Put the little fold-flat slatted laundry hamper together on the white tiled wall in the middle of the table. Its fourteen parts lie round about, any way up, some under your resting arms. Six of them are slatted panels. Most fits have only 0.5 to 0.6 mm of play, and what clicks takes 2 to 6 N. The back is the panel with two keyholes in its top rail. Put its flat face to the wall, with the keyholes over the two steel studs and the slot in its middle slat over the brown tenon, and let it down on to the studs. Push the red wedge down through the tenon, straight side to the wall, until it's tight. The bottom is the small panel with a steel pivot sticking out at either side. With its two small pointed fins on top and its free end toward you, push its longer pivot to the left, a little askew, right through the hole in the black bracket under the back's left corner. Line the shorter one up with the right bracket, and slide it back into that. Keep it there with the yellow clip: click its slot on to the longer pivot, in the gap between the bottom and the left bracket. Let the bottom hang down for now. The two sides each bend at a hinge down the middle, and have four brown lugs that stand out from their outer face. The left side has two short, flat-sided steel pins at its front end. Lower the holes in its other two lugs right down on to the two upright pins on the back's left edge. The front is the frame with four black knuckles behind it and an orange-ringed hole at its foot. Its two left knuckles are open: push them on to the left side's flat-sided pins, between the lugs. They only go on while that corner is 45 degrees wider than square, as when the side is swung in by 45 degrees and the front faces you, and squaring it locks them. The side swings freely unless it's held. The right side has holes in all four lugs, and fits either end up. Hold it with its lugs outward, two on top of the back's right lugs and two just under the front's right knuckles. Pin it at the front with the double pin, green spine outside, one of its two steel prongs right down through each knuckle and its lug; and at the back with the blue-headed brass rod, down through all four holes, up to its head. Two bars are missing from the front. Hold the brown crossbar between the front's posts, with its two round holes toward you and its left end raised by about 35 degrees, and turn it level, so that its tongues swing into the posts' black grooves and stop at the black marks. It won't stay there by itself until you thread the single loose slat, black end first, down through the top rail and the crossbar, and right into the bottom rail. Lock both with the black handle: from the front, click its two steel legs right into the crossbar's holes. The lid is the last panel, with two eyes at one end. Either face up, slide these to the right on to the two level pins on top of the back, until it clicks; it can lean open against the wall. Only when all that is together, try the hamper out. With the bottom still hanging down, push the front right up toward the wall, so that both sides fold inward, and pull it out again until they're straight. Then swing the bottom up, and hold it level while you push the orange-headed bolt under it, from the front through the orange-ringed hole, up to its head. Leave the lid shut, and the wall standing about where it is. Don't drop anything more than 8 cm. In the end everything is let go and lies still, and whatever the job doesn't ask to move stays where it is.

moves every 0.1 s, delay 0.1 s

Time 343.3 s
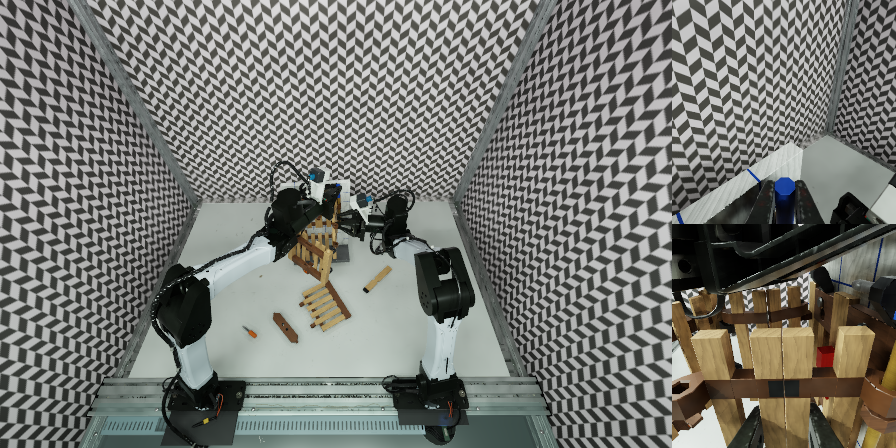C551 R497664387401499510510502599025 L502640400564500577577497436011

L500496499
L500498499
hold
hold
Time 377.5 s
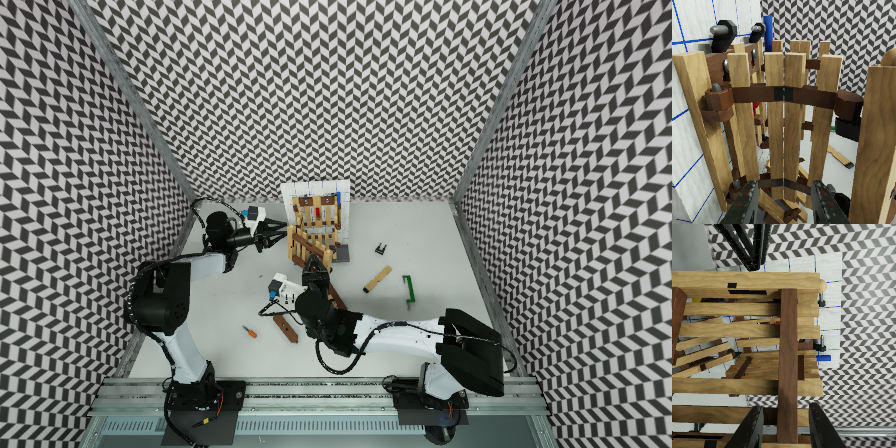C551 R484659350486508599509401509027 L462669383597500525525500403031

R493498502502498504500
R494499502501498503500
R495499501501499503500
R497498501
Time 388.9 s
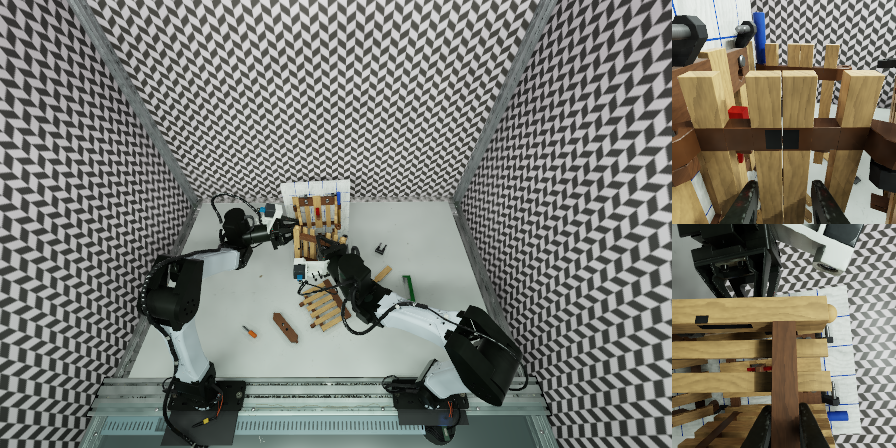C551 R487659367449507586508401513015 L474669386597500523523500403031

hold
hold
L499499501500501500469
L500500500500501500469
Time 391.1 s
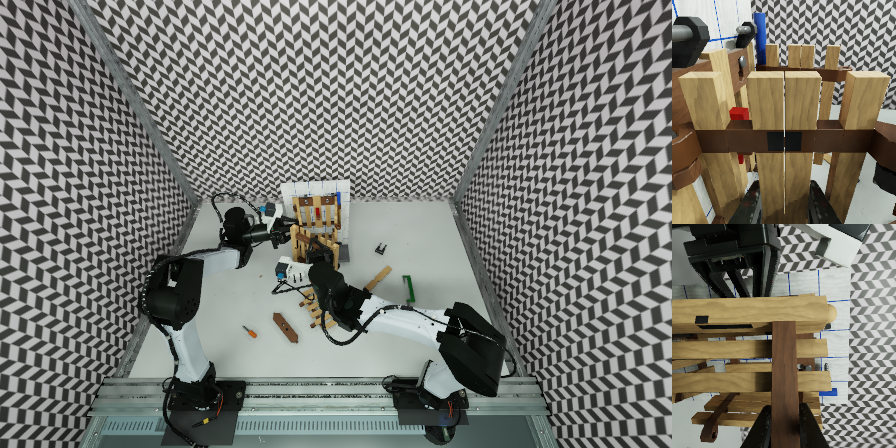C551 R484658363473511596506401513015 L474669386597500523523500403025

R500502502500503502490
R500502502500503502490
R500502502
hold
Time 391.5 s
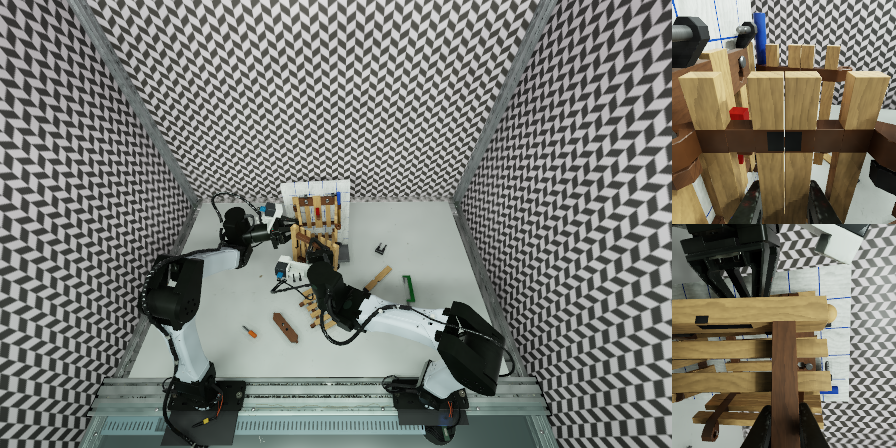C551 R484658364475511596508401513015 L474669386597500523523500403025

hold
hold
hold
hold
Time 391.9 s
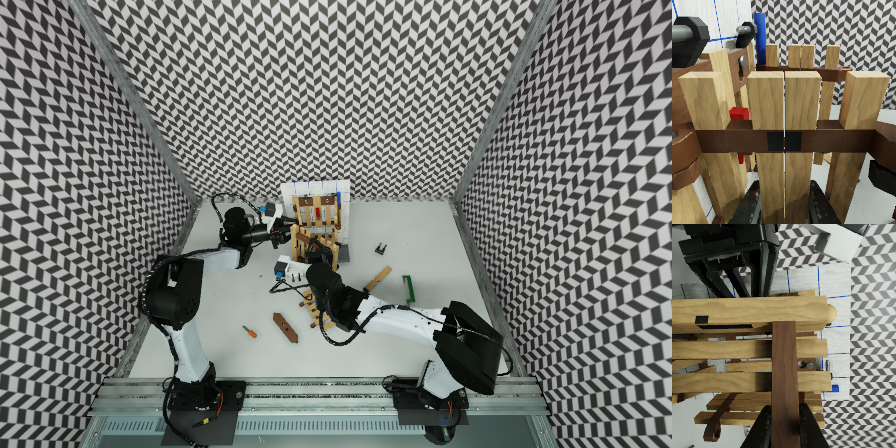C551 R484658364476511596509401513015 L474669386597500523523500403025

R499501500502500498490
R498501500505500497490
R498501500507500495490
R499501499508499494490
R499501500509499494490
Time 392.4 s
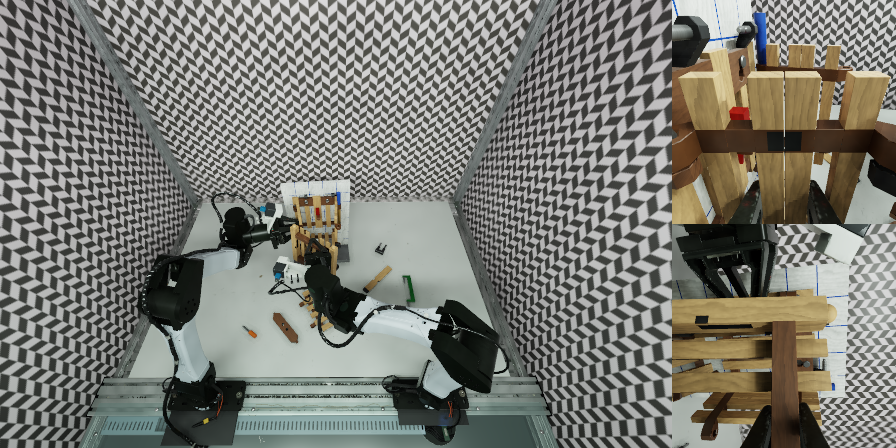C551 R483658363478507597505401509015 L474669386597500523523500403025

R499501500509499494490
R499500500507498495490
R500500500505498497490
R500500501503498498490
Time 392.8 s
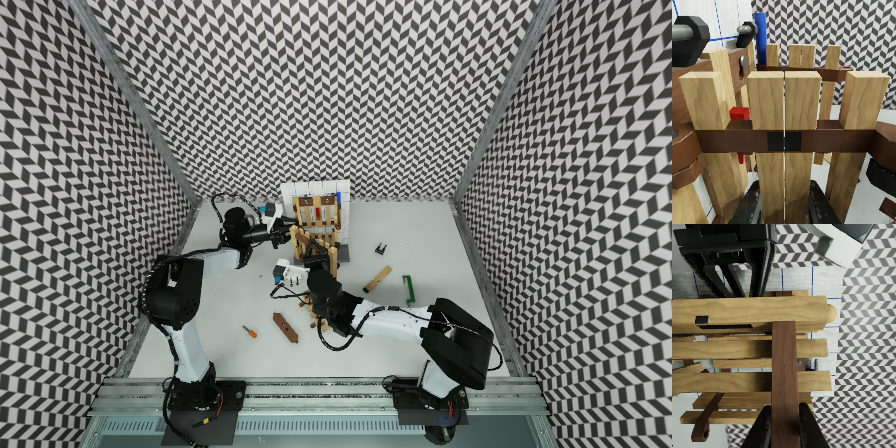C551 R483658363479502598501400502015 L474669386597500523523500403025

R500500501502498499490
hold
hold
R493500500501484500490
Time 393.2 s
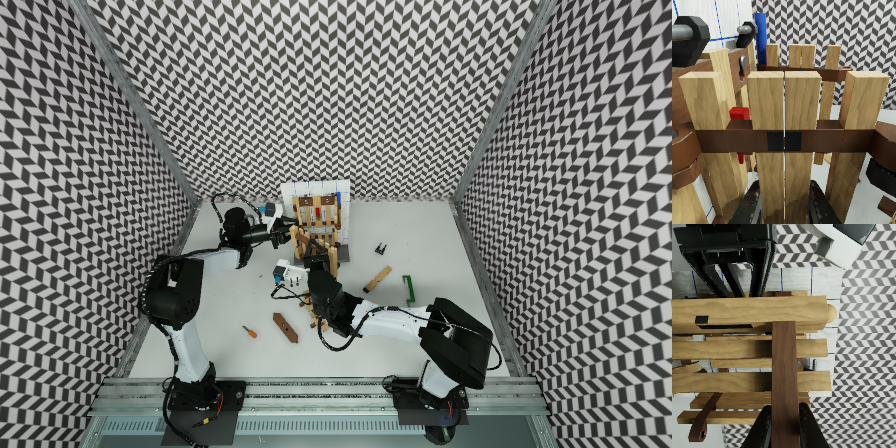C551 R483658363479502598501400502015 L474669386597500523523500403025

R487500500501470500490
R488500501501463499490
R489499501501460499490
R489499500501461499490
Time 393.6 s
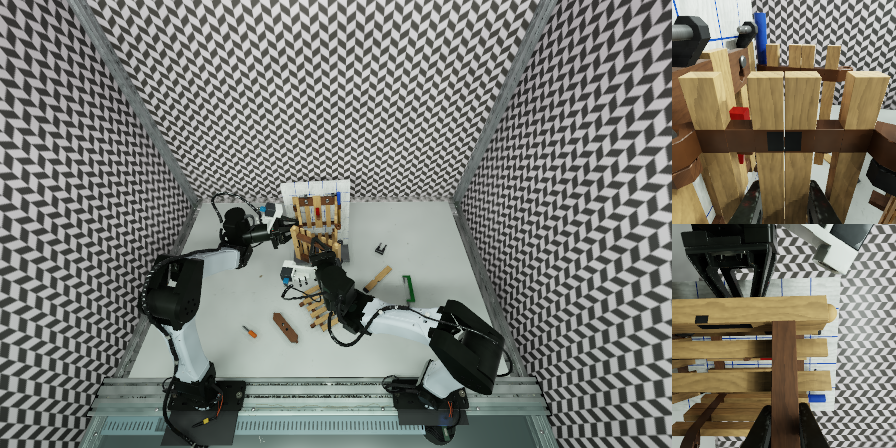C551 R485658365461501592500400502015 L474669386597500523523500403025

R490500500501463499490
R496500506501472499490
R504500511501481500490
R501500507501487500490
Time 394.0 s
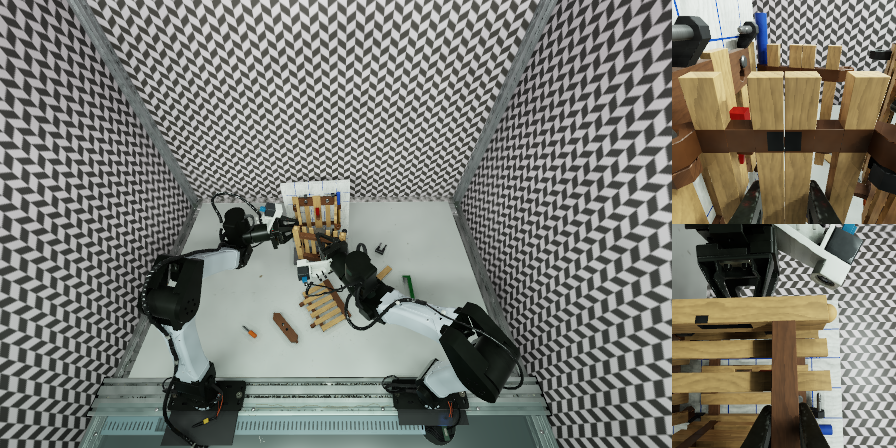C551 R487658369439501579500400502015 L474669386597500523523500403025

R500500503501493500490
R499500502500497500490
hold
hold
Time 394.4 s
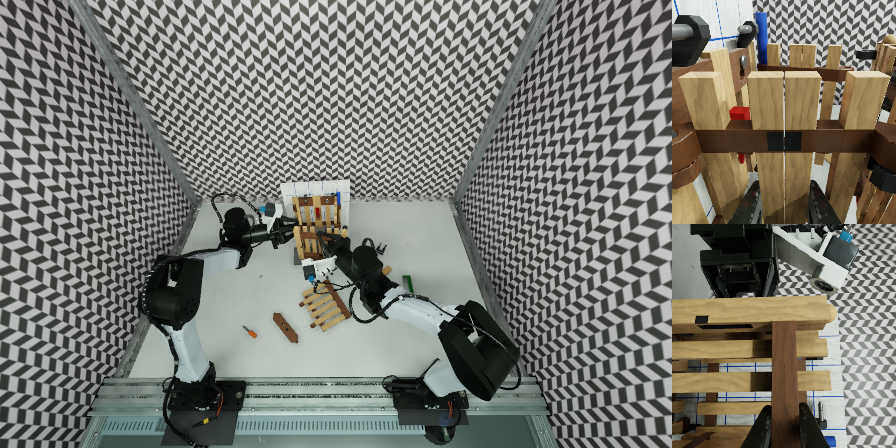C551 R487658370435501576500400502015 L474669386597500523523500403025

L500500500500500500514
L499500501500500500507
L499499501500499500506
L499497499
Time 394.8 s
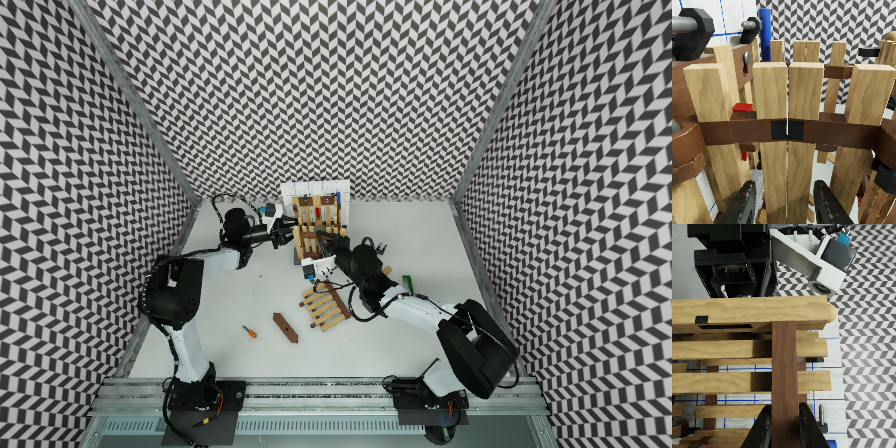C551 R486658370434501575501400502015 L474670387597501526526500403032

R502500498 L493496495
R501500498 L486495493501503499500
R501500498 L479493490501504499500
R501500498 L475488490503504499500
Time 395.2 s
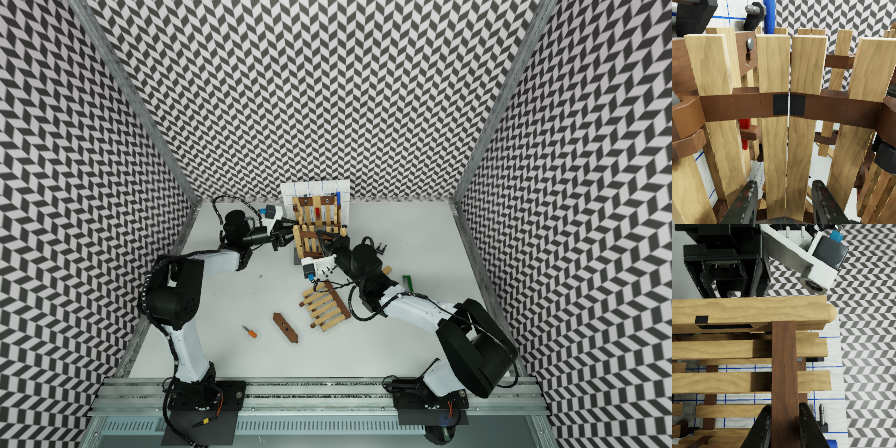C551 R487658371434501575501400502015 L471673387596502527527497404032

R501500498 L476485487504505499500
R501500498 L482483485504507498500
R501500498 L487484486504507498500
R501500498 L489486487504507499500
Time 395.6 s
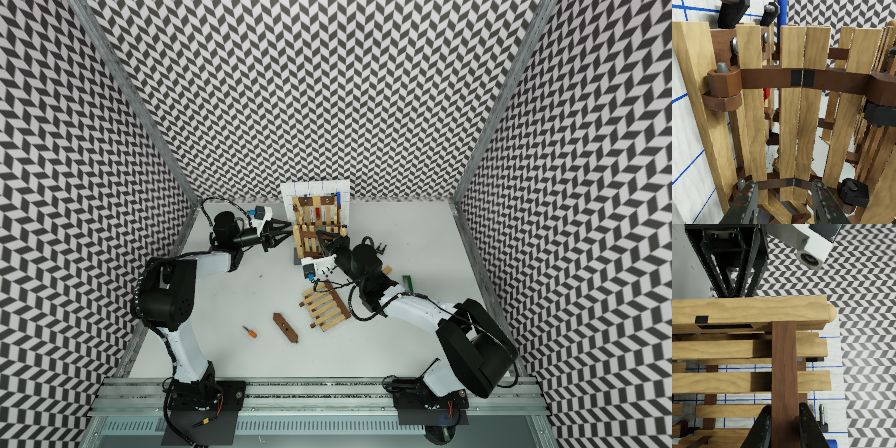C551 R487658371434501575501400502015 L464673386596502528528497404032

R501500498 L490486488504506499500
R501501498 L490485489504505499500
L489485489503505499500
L489486489503505499500
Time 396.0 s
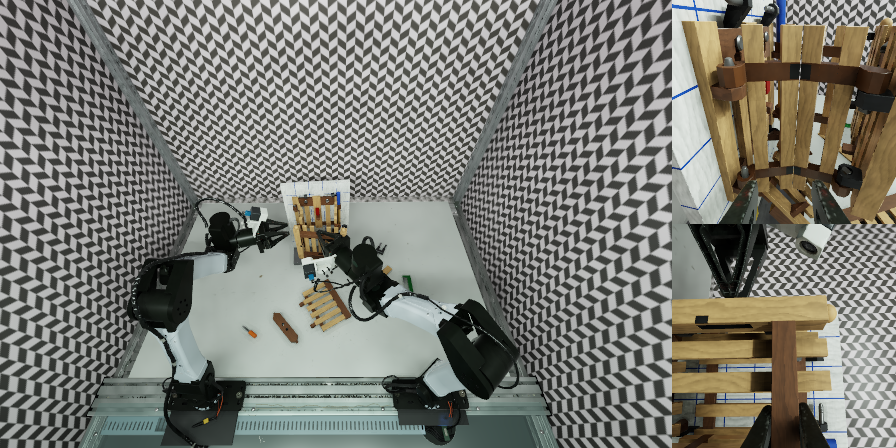C551 R487658370434501575500400502015 L461673386596502528528498404032

L492486490503505499500
L496487490503505499500
L498487490503506499500
L499487490503506499500
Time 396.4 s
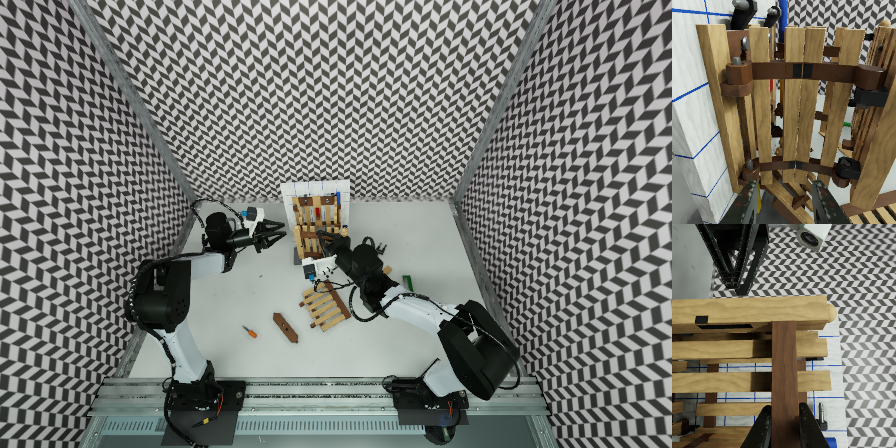C551 R487658370434501575500400502015 L460673385596502529529498404032

L499486491503505499500
L499487491503505499500
L498488493503504499500
L499491495502503499500
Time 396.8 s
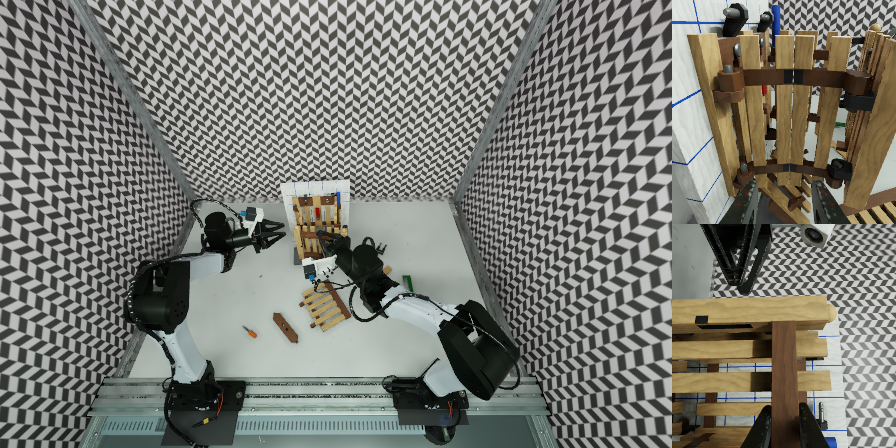C551 R487658370434501575500400502015 L460671384597501526526499403032

L499495498
L500497500
L500498501
L500498502
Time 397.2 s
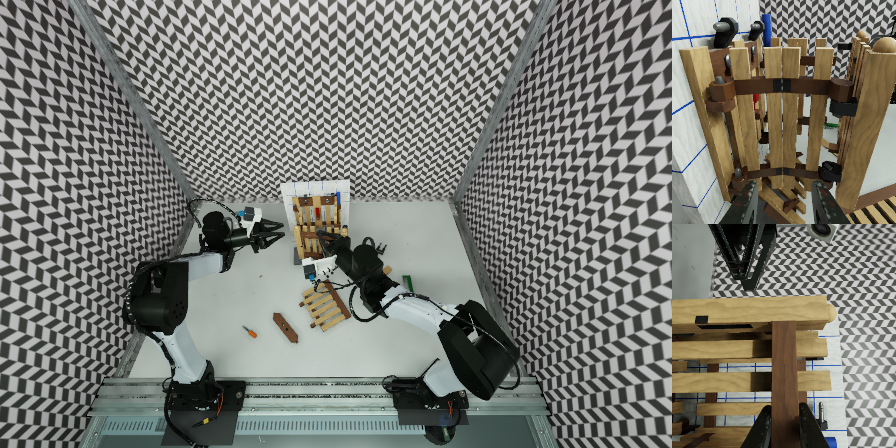C551 R487658370434501575500400502015 L459670383597500524524500403032

L500499502
L500499502
L500499502
hold
L500500502
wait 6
R497500500501499500490
R494501499501498500490
R492501499501497500490
R490502499501497500490
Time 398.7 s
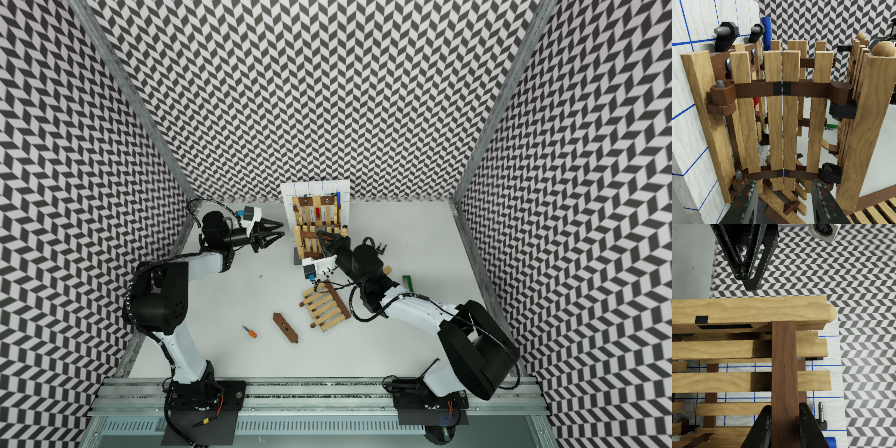C551 R487658370434501575501400502014 L459669383597500524524500403032

R489502499501497500490
R490501499500497500490
R492500499
R493499500
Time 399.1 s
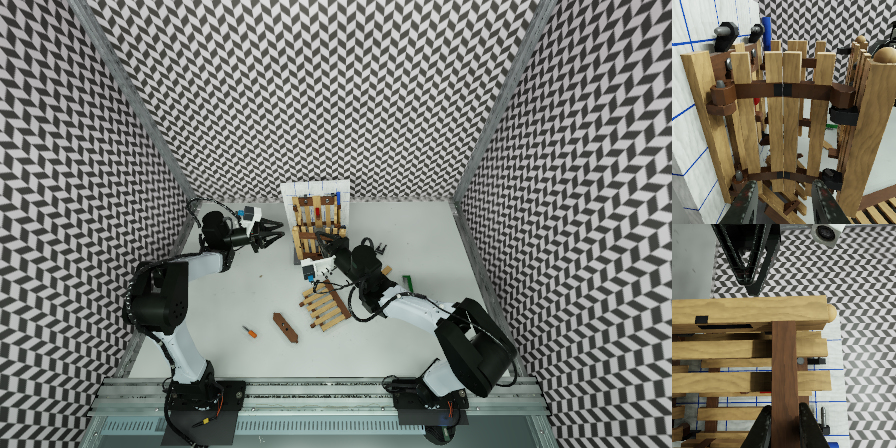C551 R486659370434501575501400502014 L459669383597500524524500403032

R493499500
R493499500
R493499500
R494499500
R495499500
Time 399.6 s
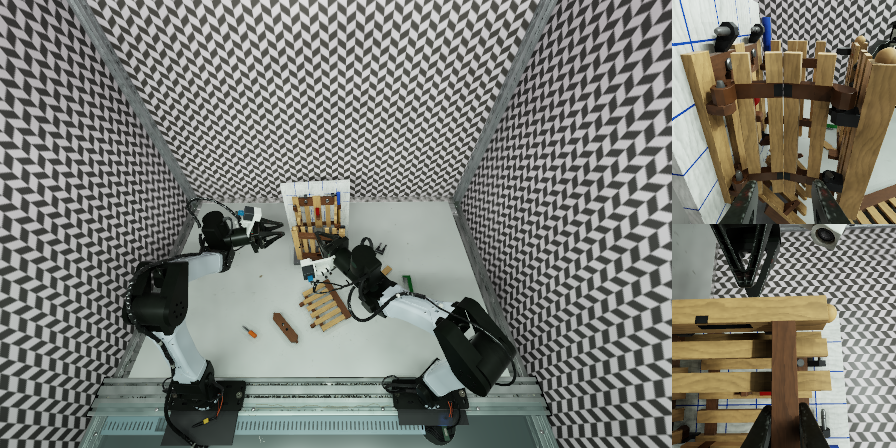C551 R485659370433501574501400502014 L459669383597500524524500403032

R497499500
hold
hold
hold
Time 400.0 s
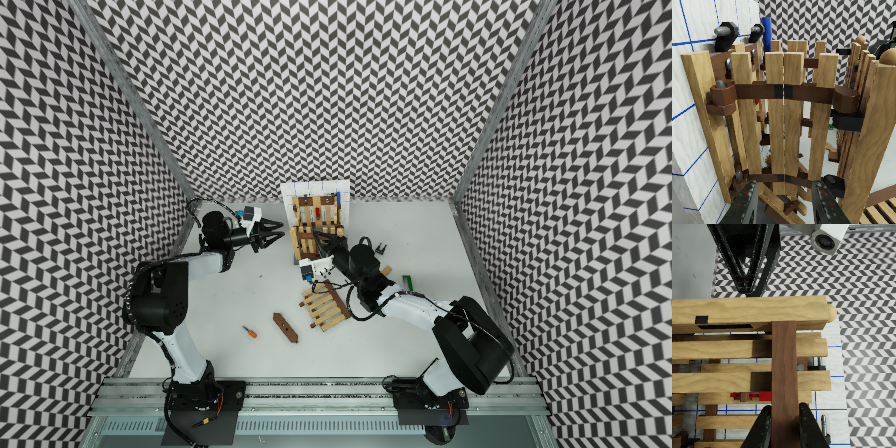C551 R484659370432501573501400502014 L459669383597500524524500403032

hold
R502500501500500500529
R503500503500501500529
R503500503500501500522
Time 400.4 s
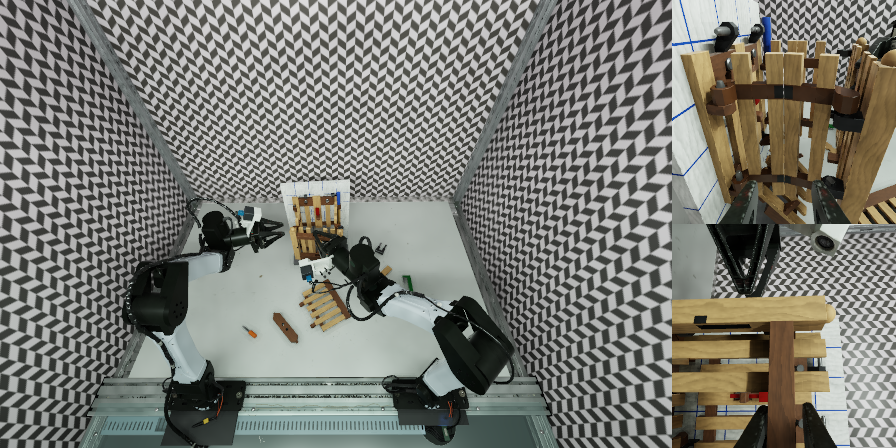C551 R484658370432500573501400501041 L459669383597500524524500403032

R504502503
R504504502
R504505502
R504505502
R503505501
R502505501
R502505500
R502505500
R502505500
R501505500
R501504500
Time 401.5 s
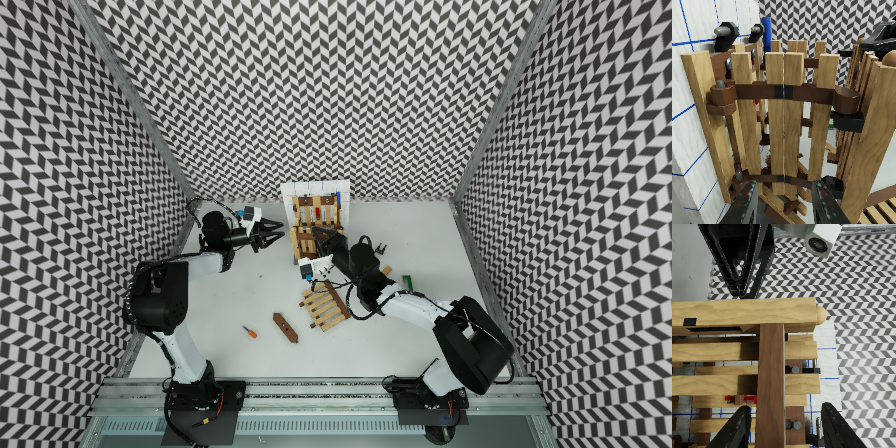C551 R484658370432500573501400501042 L459669383597500524524500403032

R501503500
R501503500
R501502500
hold
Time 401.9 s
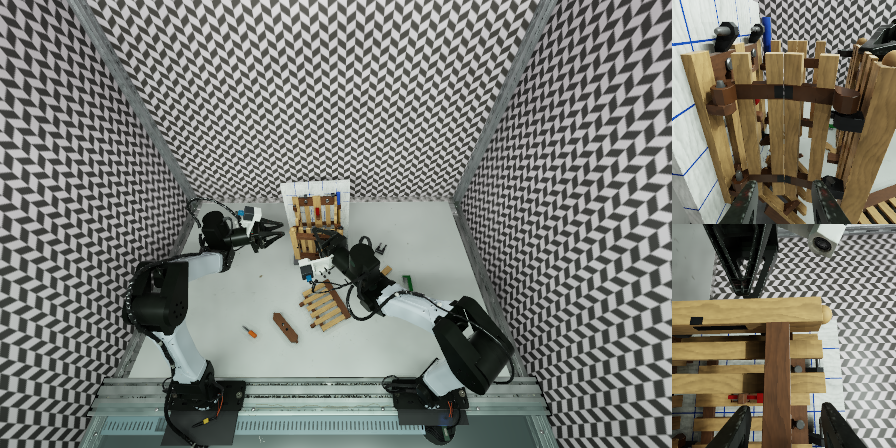C551 R484659370432501573501400501042 L459669383597500524524500403032

hold
hold
R505500494499500500482
R511500488499500500482
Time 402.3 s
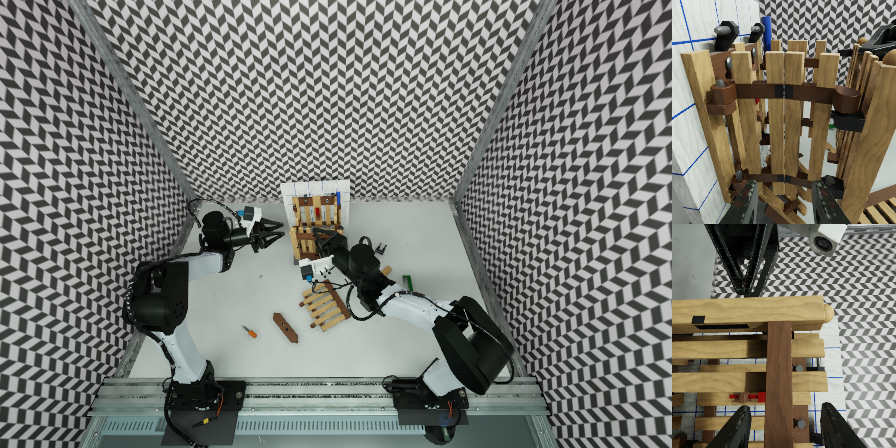C551 R484659370432501573501400502034 L459669383597500524524500403032

R520508476496499498490
R526512467493497497500
R526515452483493497500
R522518440474489498500
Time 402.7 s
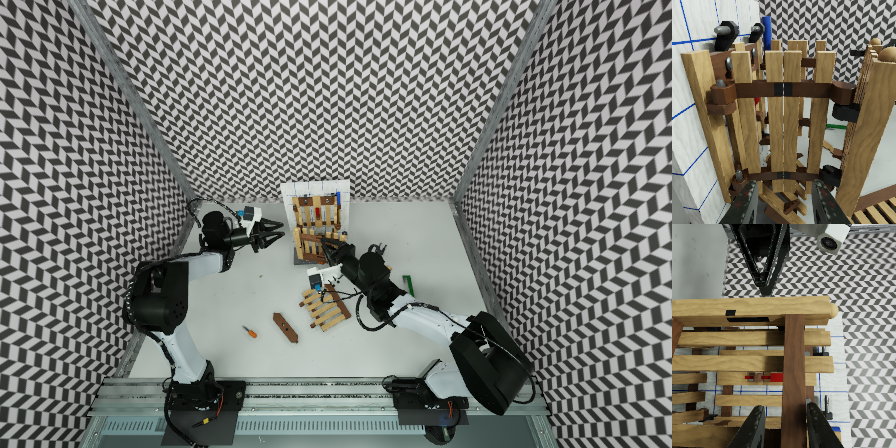C551 R492661361431505572499400506025 L459669383597500524524500403032

R521515443462492502500
R523513452453496505500
R532515474444508508500
R539512489440518510500
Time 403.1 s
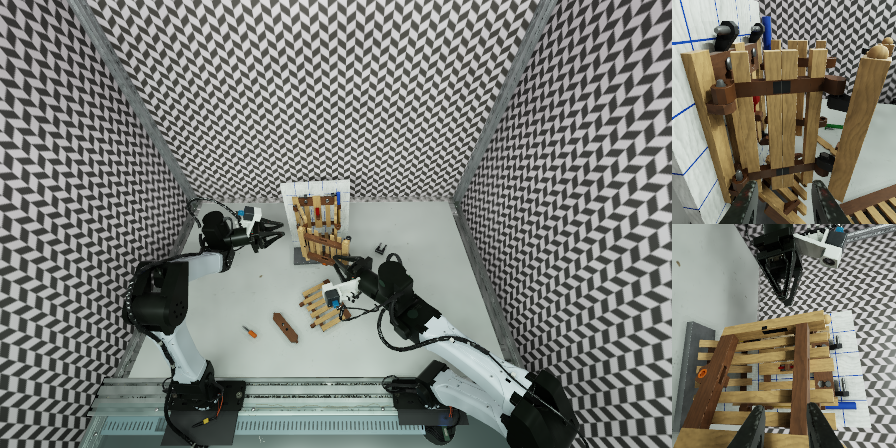C551 R501659347428524565504408539025 L459669383597500524524500403032

R547518502441529510500
R550526506442534510500
R552537509444538508500
R554542511445542506500
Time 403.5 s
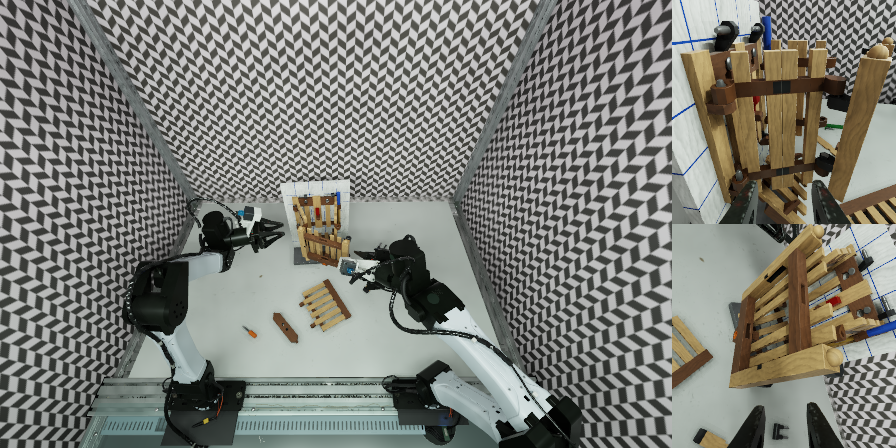C551 R516661352445552566532440574025 L459669383597500524524500403032

R555544509448544505500
R556543506451546504500
R558546501453547501500
R558546496454548499500
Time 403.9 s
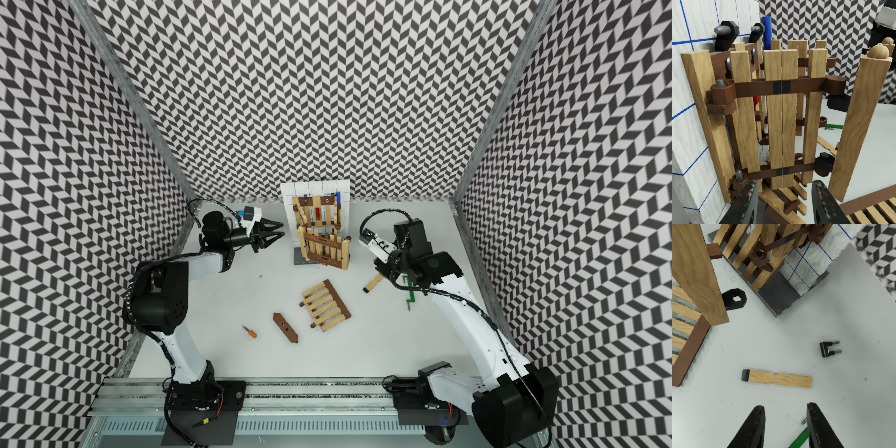C551 R534674359472581552568479570025 L459669383597500524524500403032

R556547490454547497500
R555547486454547495500
R552550481454544494500
R550551479455542492500
